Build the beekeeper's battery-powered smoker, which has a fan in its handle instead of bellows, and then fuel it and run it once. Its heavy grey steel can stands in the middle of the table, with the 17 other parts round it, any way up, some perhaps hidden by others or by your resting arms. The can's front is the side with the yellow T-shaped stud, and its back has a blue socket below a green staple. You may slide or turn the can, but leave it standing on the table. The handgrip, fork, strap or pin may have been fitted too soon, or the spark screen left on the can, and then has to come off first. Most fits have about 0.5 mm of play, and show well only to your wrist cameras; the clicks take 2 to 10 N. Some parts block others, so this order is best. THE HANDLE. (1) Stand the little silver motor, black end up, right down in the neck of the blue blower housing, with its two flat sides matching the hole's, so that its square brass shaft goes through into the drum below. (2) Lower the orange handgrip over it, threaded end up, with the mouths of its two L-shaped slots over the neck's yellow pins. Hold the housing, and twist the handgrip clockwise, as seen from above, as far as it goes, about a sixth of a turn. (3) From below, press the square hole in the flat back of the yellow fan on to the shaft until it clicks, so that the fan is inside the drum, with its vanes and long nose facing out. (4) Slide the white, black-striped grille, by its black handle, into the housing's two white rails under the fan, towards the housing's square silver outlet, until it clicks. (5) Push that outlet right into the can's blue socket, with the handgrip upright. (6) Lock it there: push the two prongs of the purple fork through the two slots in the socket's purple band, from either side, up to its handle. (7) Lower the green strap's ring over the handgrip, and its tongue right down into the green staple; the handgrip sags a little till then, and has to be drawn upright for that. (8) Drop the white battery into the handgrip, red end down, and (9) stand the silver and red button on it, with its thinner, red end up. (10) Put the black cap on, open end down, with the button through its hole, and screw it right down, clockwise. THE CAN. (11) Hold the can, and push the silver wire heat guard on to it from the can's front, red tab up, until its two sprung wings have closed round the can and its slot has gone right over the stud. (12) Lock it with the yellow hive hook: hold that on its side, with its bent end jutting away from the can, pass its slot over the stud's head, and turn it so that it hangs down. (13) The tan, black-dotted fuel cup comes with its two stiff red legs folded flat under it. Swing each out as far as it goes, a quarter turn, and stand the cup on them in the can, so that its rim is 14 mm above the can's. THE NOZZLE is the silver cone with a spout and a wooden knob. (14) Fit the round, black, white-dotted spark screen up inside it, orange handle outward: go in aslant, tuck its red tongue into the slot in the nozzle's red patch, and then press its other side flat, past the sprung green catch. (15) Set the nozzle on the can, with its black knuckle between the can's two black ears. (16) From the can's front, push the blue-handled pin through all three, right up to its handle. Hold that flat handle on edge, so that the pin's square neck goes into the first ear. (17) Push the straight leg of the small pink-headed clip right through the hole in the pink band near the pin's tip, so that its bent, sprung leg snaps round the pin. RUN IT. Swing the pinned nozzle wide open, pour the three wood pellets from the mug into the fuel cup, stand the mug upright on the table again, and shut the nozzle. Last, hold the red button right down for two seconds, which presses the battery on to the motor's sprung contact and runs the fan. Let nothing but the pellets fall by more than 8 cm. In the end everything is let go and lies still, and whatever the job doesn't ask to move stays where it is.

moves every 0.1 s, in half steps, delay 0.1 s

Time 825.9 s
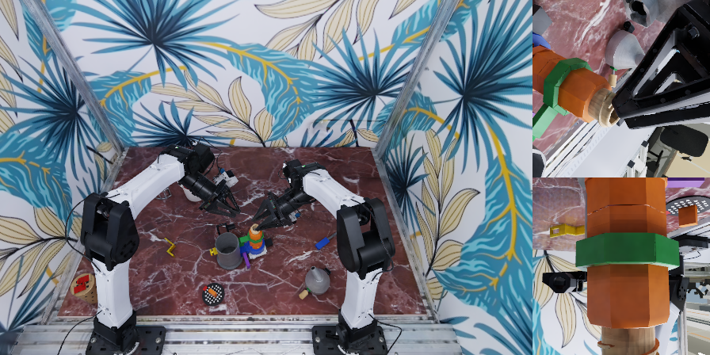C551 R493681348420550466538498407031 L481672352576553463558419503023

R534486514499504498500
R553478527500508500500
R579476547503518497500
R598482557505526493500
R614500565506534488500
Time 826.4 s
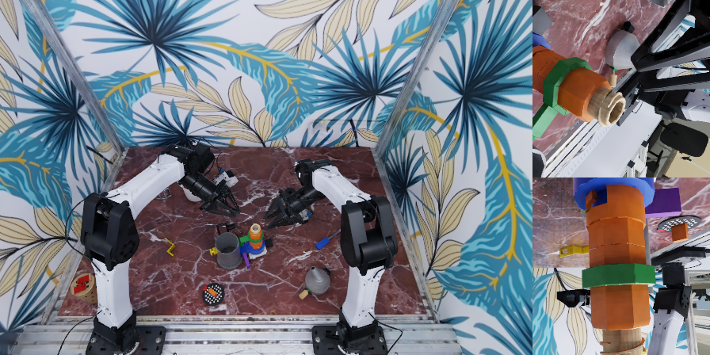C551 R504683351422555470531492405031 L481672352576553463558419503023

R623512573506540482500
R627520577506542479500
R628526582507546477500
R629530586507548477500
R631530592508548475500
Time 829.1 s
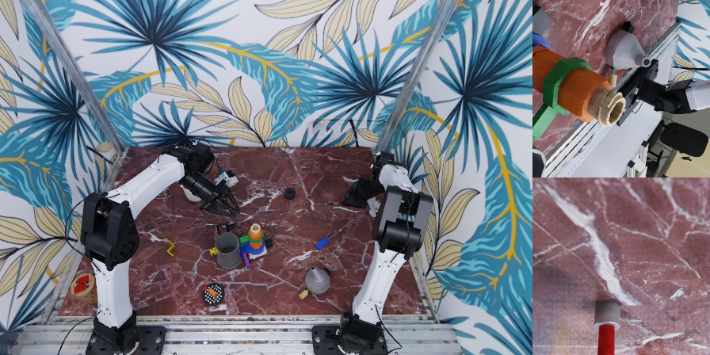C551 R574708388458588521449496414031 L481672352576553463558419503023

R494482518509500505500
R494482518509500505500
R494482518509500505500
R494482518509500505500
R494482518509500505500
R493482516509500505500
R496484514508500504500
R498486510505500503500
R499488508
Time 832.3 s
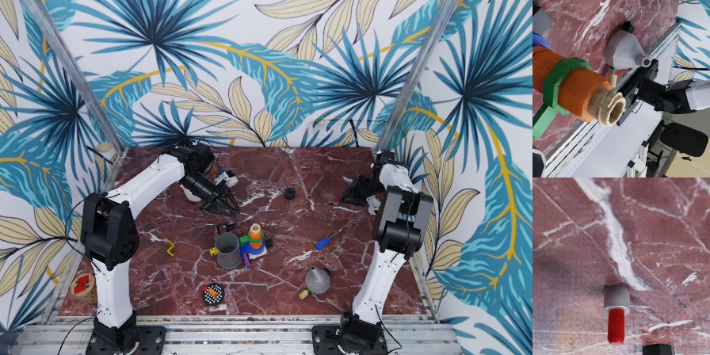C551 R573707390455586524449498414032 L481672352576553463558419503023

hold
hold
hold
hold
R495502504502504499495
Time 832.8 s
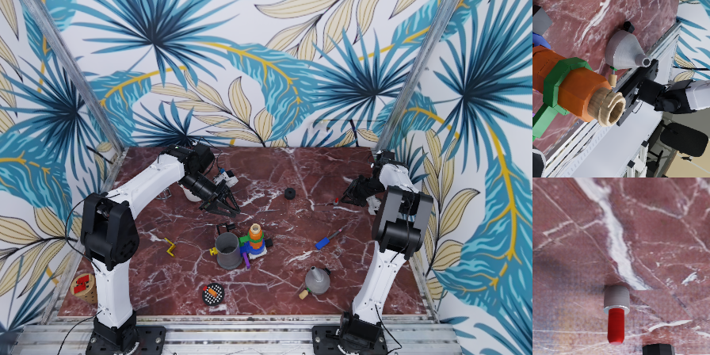C551 R573706390455586524449498414032 L481672352576553463558419503023

R489510506502506499495
R486518509502506499500
R482524507
R488518504
R493520503
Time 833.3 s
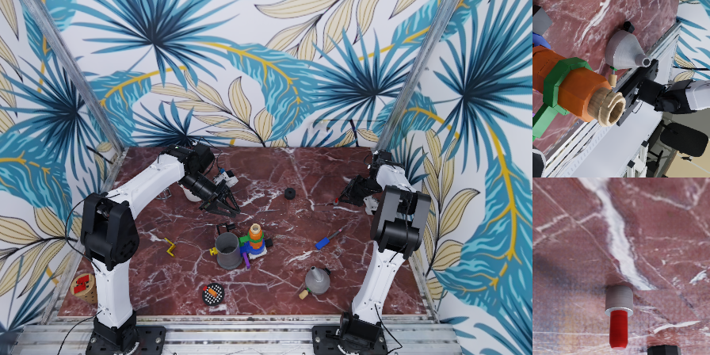C551 R572708392455586526447498415028 L481672352576553463558419503023

R494526499
R493530498
R489534496
R489536499
R489540496
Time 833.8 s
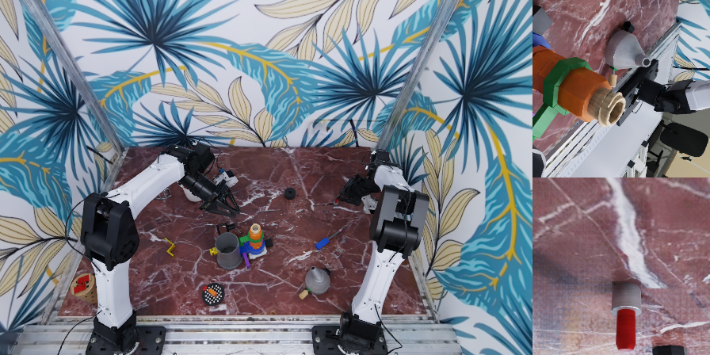C551 R571708394456585528447501415028 L481672352576553463558419503023

R493538495
R497534493
R498530491
R498528491
R497528490
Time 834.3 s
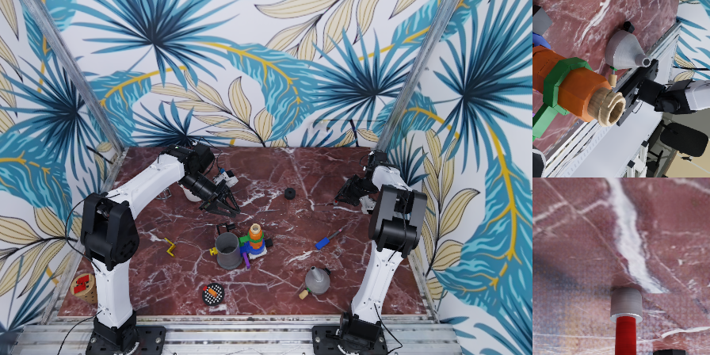C551 R570710394456585528447501415028 L481672352576553463558419503023

R497528490
R497528490
R497528490
R498528488
R498528488
R497524490
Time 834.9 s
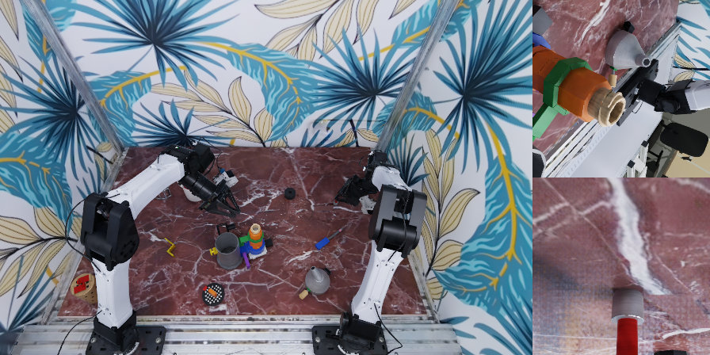C551 R570710394456585528447500415028 L481672352576553463558419503023

R499520493
R499518493
R499518493
R499518493
R501518492
R499518493
R501516494
R502514496
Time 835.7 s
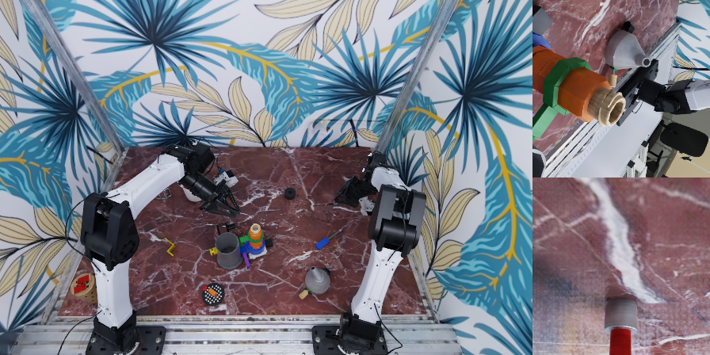C551 R569712394456585528447500415028 L481672352576553463558419503023

R502514496
R502512496
R502512496
R502512496
R501512494
R502512496
R501510494
R502508496
R500508497
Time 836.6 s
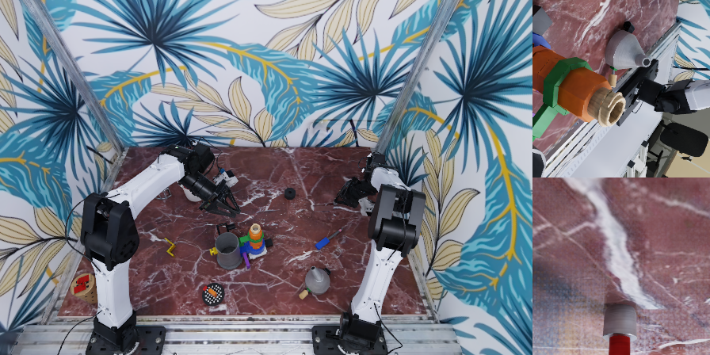C551 R569712393456586527447499415028 L481672352576553463558419503023

R500508497
R500506497
R500506497
R500508497
R500506497
R500506497
R500506497
R500506497
R499512498
R496516501
R496514501
R497510500
R500504500
hold
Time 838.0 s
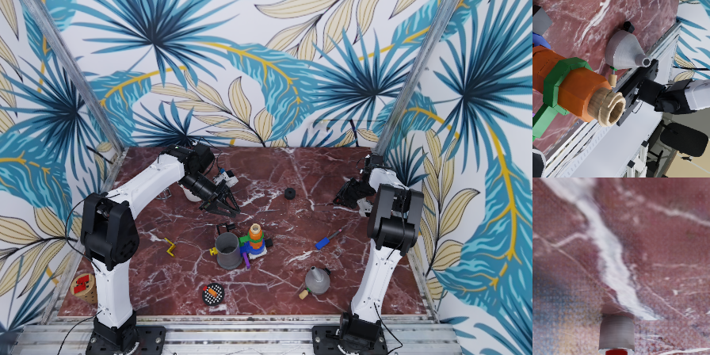C551 R569714394456586526447499415028 L481672352576553463558419503023

hold
R502502499500500500473
R502502499500500500473
R502502499500500500490
R502502499500500500491
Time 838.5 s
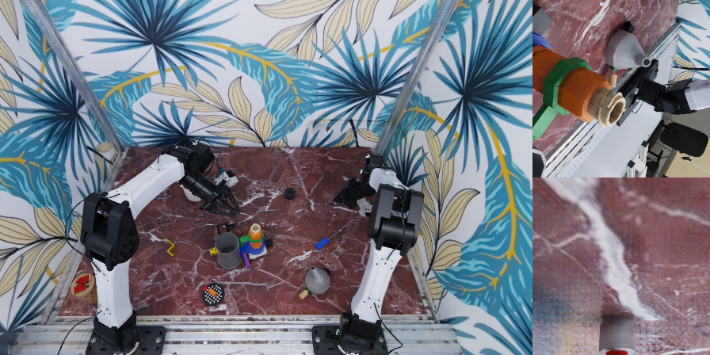C551 R569714394456586527447499415010 L481672352576553463558419503023

R502502499500500500491
R502502499500500500491
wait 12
R499492498 L485494497507498505500
R499484498 L468490492512494511500
R493462495 L429478483525488528500
R488440492500496500491 L396460473541480541500
R463418476500488500491 L361442474556474553500
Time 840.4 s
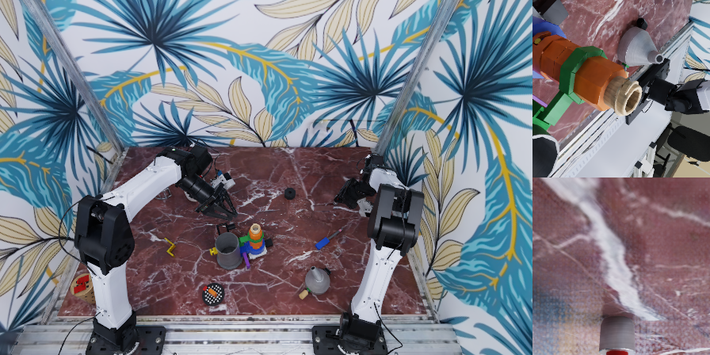C551 R569714393456586526447498415010 L477672349573560466564423501023

R440394467503478500491 L342440476563468562500
R407378455507466499491 L336454478560466567500
R387376443510458500491 L335470477554464570500
R374388427508452501491 L343480481547466568500
R371402417504450502491 L348480484544468564500
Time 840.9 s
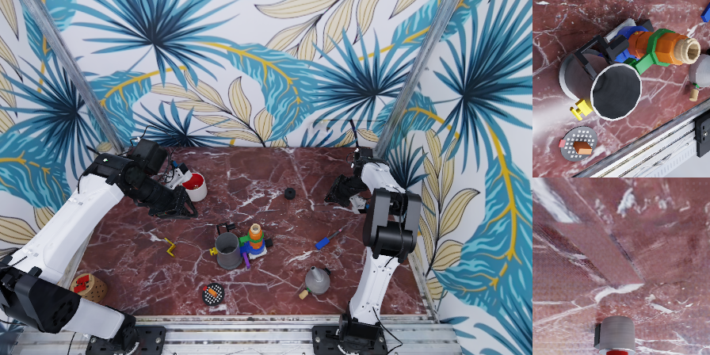C551 R554702385453586517462497408010 L451658342551586506586450488023

R371408414503450503491 L362480485539470558500
R373406413503452503491 L371480486537472552500
R373404413503452503491 L385480488533476548500
R374402411505452503491 L394480490531478544500
R377400414505454503491 L408482495527482540500
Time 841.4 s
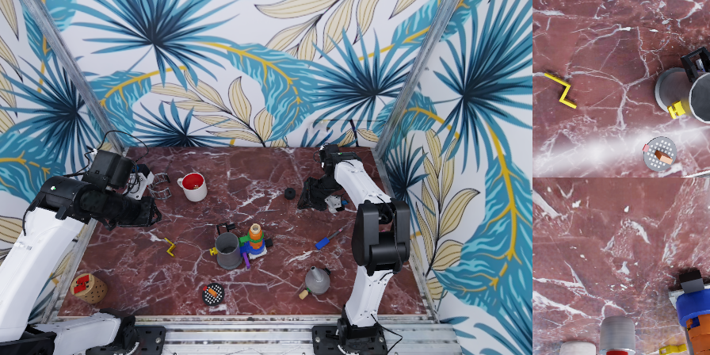C551 R527690369450587498495495400010 L430653338523591533597478494023

R379396420507454505491 L419484496526484535500
R387396427508458507491 L435488499520486528500
R395400431507460505491 L448488503518488522500
R414414436504466505491 L464490509513492516500
R428428445503472503491 L473494509510494512500
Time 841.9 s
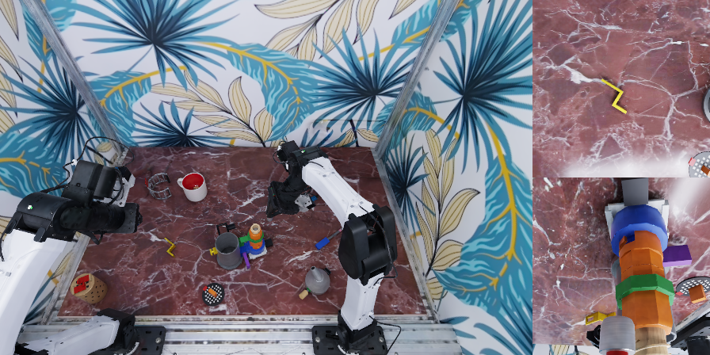C551 R502677354452586484526497403010 L420651335507590544600493499023

R452458459500480503491 L479494509509494508500
R468478470498486501491 L480494511509494508500
R485488484498492501491 L482494509509494508500
R491490492 L482492509509494508500
R493492498 L483494508508496507500
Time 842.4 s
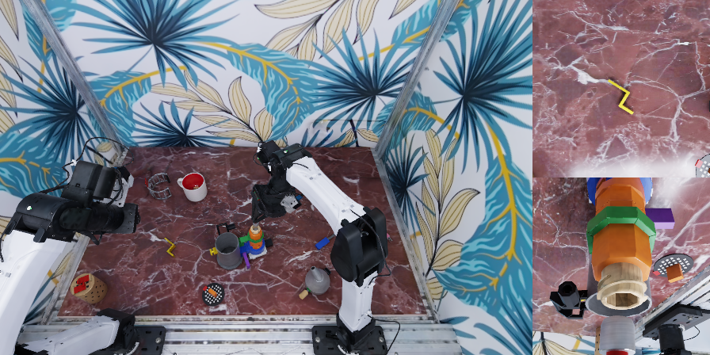C551 R493673347454586478537496407010 L419651335505590544600495499023

R495492497 L485494510509496505500
R493490498504498505491 L485494510508496507500
R494486499504498505491 L485494510509494505500
R493482501507498505491 L485492510509494505500
R493480501505498506491 L485492510509494505500
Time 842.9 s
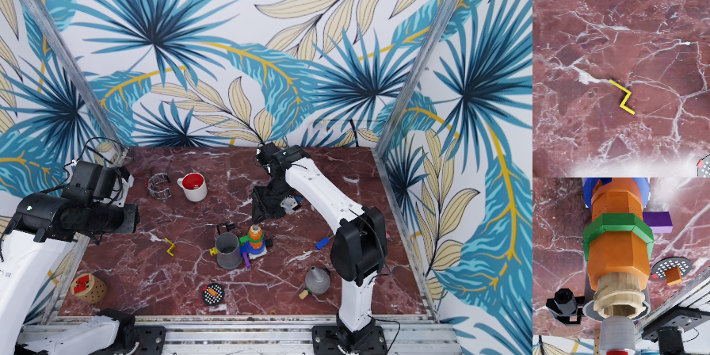C551 R493675347455586477537495407010 L418651335505590544600495499023

R494480499504498505491 L485492510509494505500
R493480498504498505491 L485492510509494505500
R493480498504498505491 L485492510509494505500
R493480498504498505491 L486494509507496505500
R494480499504498505491 L489494506505496503500
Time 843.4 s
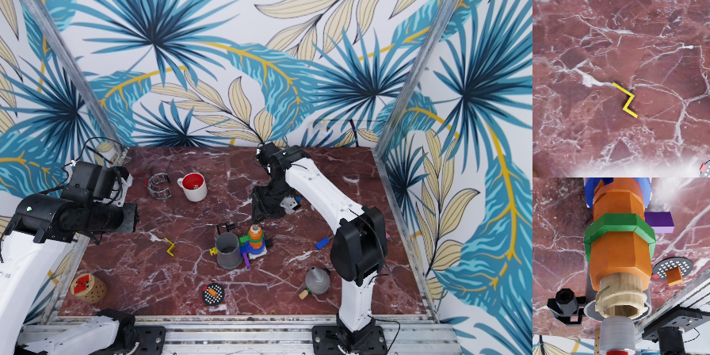C551 R493675347455586477537495407010 L418651336503589545600496500023

R494480499504498505491 L494498502
R494480499504498505491
R496480498504498505491
R494480499504498505491
R496480498504498505491
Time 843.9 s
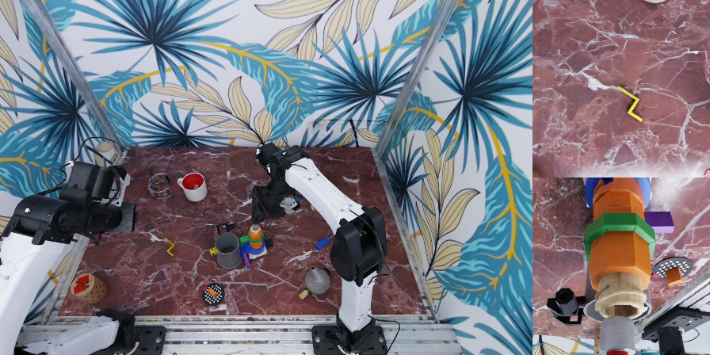C551 R493675347455586477537495407010 L417650336501588547600498501023

R496480498504498505491
R494480499504498505491
R496480498504498505491
R494480499504498505491
R496480498504498505491
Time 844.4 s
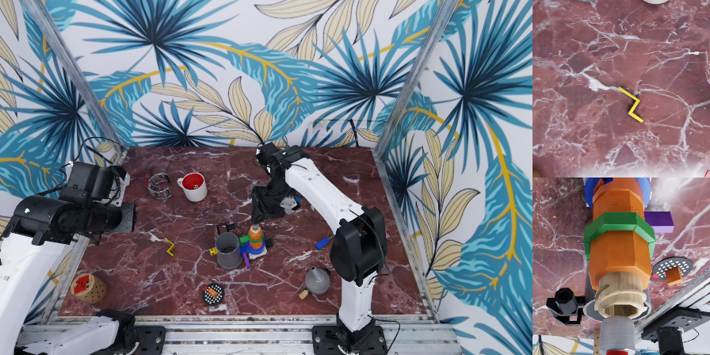C551 R493675347455586477537495407010 L417650337501588548600498501023

R496480498504498505491
R497480500504498505491
R497480500504498505491
R496480498
R497480500
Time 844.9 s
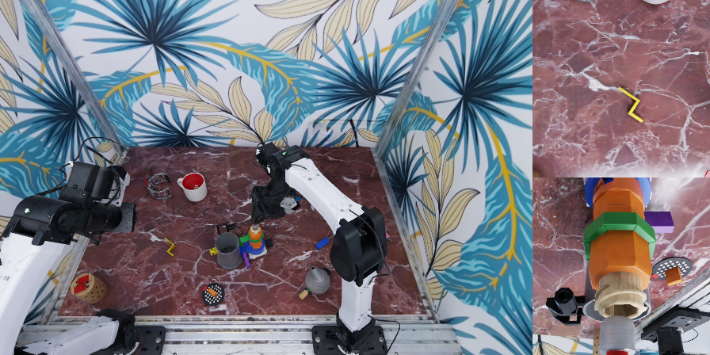C551 R493675347455586477537495407010 L417650337501588548600498501023

R497480500
R497480500
R497480500
R496480501
R497482500
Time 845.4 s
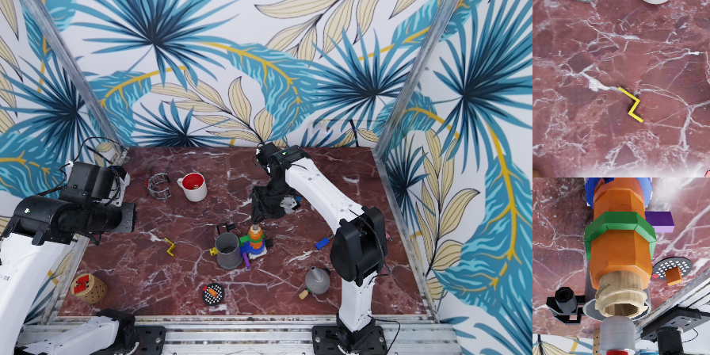C551 R493675347455586477538496407010 L417650337501588548600498501023

R496484498
R497488497
R497488497
R497488497
R497488497
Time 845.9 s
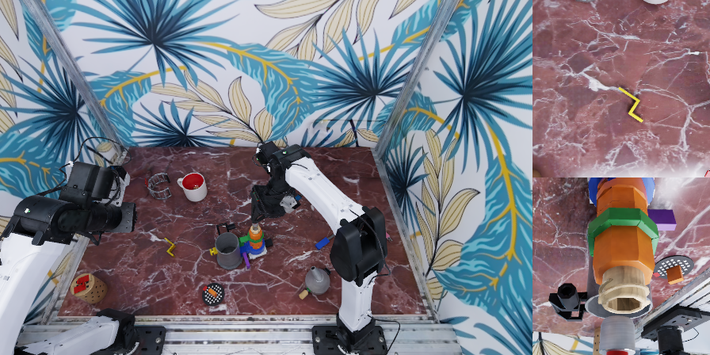C551 R493674348454586478538496407010 L417650337501588548600498501023

R497488497
R497488497
R497488497
R497488497
R497488497
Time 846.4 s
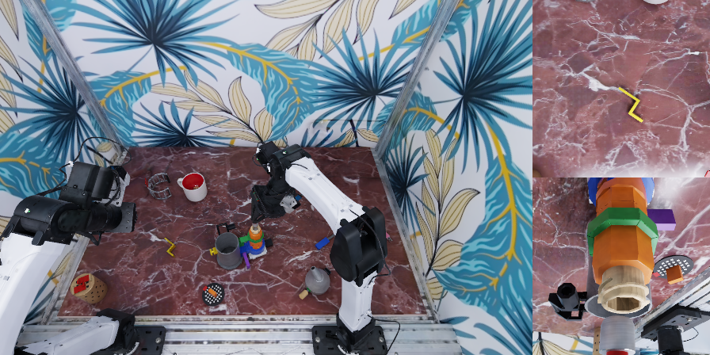C551 R493674347454586478538496407010 L417650337501588548600498501023

R499490498
R499492498
R500494500
R500496500
R500496500
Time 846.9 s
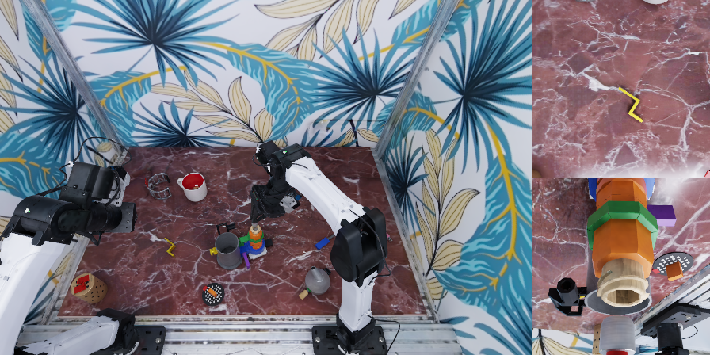C551 R492673347454586478538497408010 L417650337501588548600498501023

R500500497505500493491
R500502497507500484491
R502506496512502477491
R507510499513504472491
R514516504510506477491
R515512509506508482491
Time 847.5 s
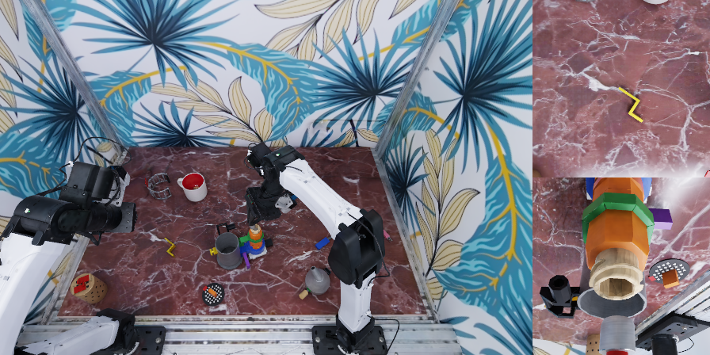C551 R491673345460590480541498409010 L417650337501588548600498501023

R514510511504508489491
R513508510502506490491
R510506510502506493491
R509506508502504493491
R509508508502504493491
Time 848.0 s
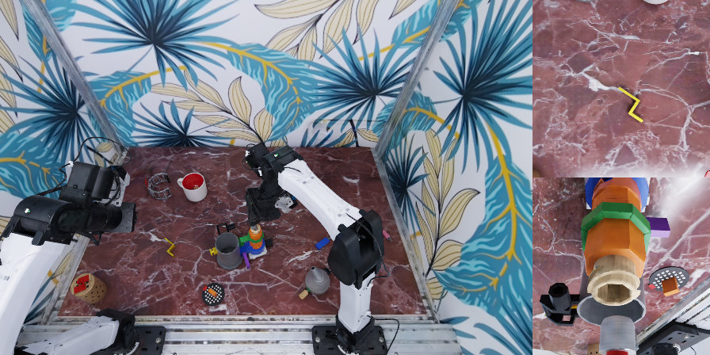C551 R491673345463591482540498408010 L417650337501588548600498501023

R509508508502504493491
R509508508502504493491
R509508508501504494491
R509508508501504494491
R506506508502504496491
R506506508502504496491
R506506508502504496491
R505506506502504496491
R505506506
R505506506
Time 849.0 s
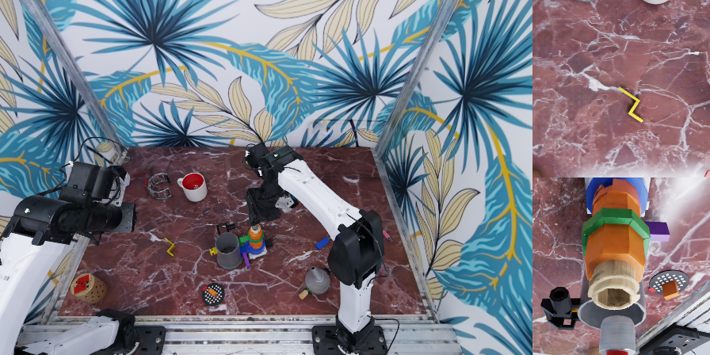C551 R492674345465592482539498408010 L417650337501588548600498501023

R504506505
R504504505
R504504505
R504504505
R504504505
R504504505
R503504503
R501504504
R500504503
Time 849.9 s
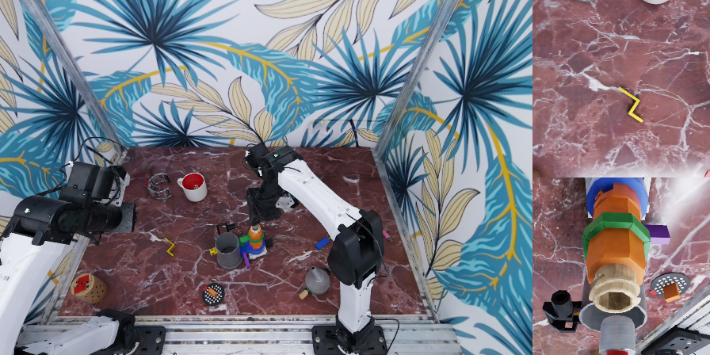C551 R492674346465592483539498408010 L416650337501588548600498501023

R500504503
R500504503
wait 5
R502504499
R502508499499502498491
R503512500499502496491
R503510500
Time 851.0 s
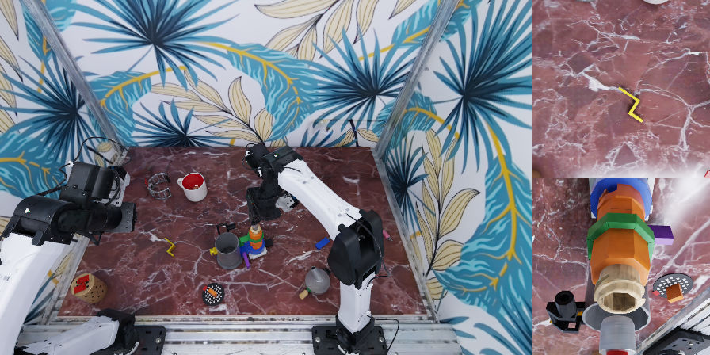C551 R492674346465592484538498407010 L416650337501588548600498501023

R503506500
R503506500
R502506499
R502506499
R502506499
R502506499
R500506497
R500506497
R502504499
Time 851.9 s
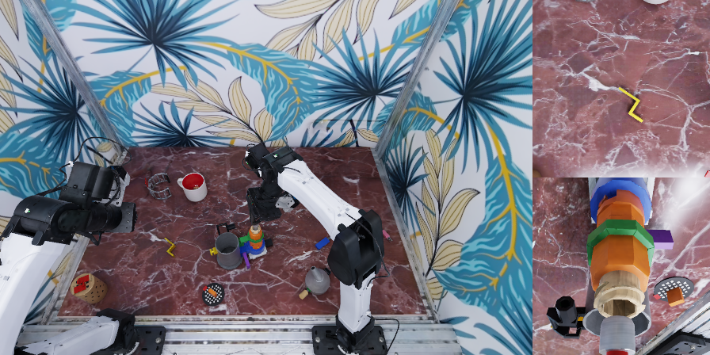C551 R493675347466593485537498407010 L416650337501588548600498501023

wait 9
R499506498
R499508498
R500508500
R498504501
R498502504
R497502503
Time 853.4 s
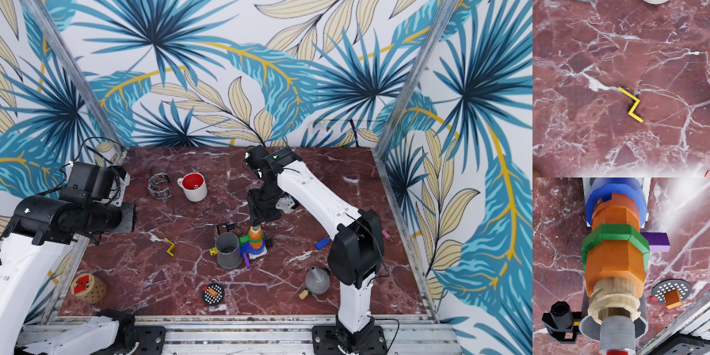C551 R493676346467593484537497407010 L416650337501588548600498501023

R498502504
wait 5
R498504501
R498508501
R500508500
R500506500
hold
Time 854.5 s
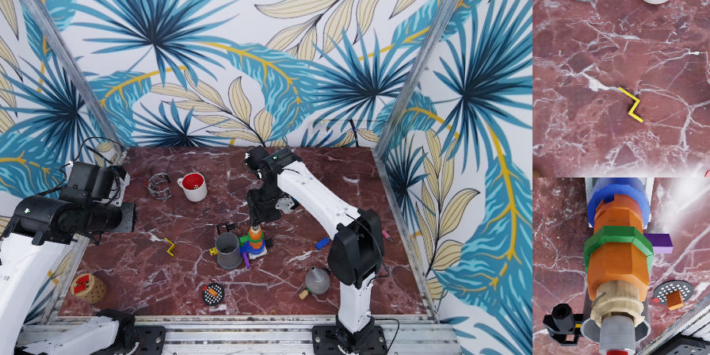C551 R493676346467593484537497407010 L416650337501588548600498501023

hold
R500504500
R500508500
R500508500
R500504500
hold
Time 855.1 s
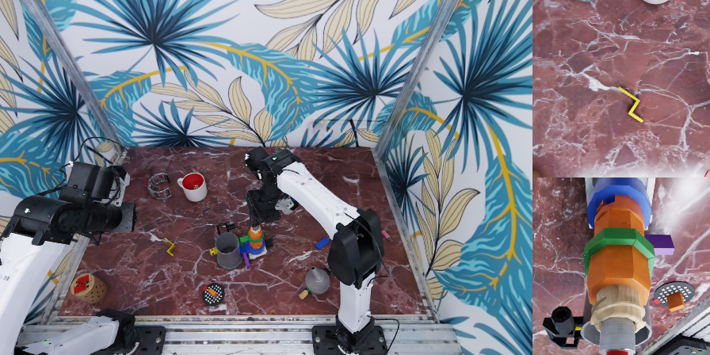C551 R493677346466593484537497407010 L416650337501588548600498501023

hold
R500504500
R500508500
R500508500
R501504502
hold
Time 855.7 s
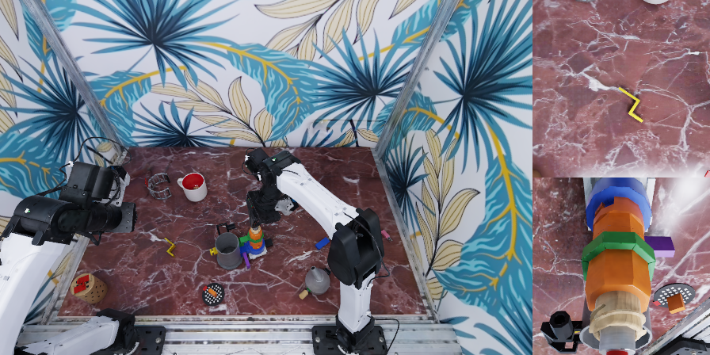C551 R492678346466593484537497407010 L416650337501588548600498501023

hold
R503506500
R501510502
R502510499
R502510499
R502510499
R503510500
